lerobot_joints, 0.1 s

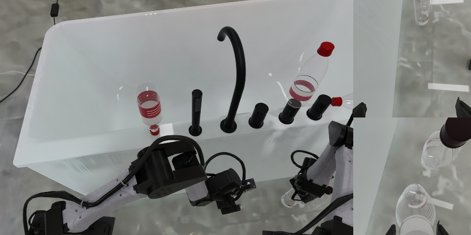R joints -21 178 65 42 15 39, 295 -466 231, 22 -36 -91, -88 -47 -3, 38. L joints -66 155 74 30 -1 11, 215 -151 378, 28 -56 -78, -95 -28 -14, 91. Camera -84 -4 1285, 56 8 -83, 9 -100 -4
{"right_j1.pos": -20.8, "right_j2.pos": 177.5, "right_j3.pos": 65.5, "right_j4.pos": 41.9, "right_j5.pos": 15.2, "right_j6.pos": 38.7, "right_grip.pos": 42, "left_j1.pos": -65.5, "left_j2.pos": 155.4, "left_j3.pos": 73.8, "left_j4.pos": 29.9, "left_j5.pos": -0.8, "left_j6.pos": 11.3, "left_grip.pos": 99}

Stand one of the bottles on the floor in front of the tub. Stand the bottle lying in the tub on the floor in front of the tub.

{"right_j1.pos": -20.8, "right_j2.pos": 181.4, "right_j3.pos": 67.1, "right_j4.pos": 43.1, "right_j5.pos": 16.5, "right_j6.pos": 37.7, "right_grip.pos": 31, "left_j1.pos": -65.5, "left_j2.pos": 155.4, "left_j3.pos": 73.8, "left_j4.pos": 29.9, "left_j5.pos": -0.8, "left_j6.pos": 11.3, "left_grip.pos": 99}
